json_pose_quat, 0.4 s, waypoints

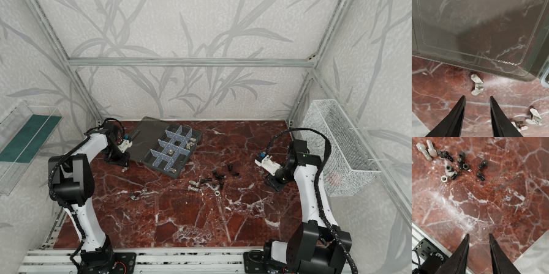R 261 -313 152, 27 25 -93, 69 -72 0, 31. L 407 339 47, 12 -3 -99, -25 -97 0, 38. Camera -118 -62 888, 64 0 -77, 0 -100 0
{"right": {"position": [0.261, -0.313, 0.152], "rotation": [0.069, -0.911, -0.367, -0.174], "gripper": 0.031}, "left": {"position": [0.407, 0.339, 0.047], "rotation": [0.006, 0.990, -0.127, 0.062], "gripper": 0.038}}

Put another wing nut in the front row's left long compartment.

{"right": {"position": [0.258, -0.311, 0.154], "rotation": [0.074, -0.910, -0.368, -0.177]}, "left": {"position": [0.410, 0.338, 0.033], "rotation": [0.006, 0.989, -0.131, 0.070], "gripper": 0.039}}
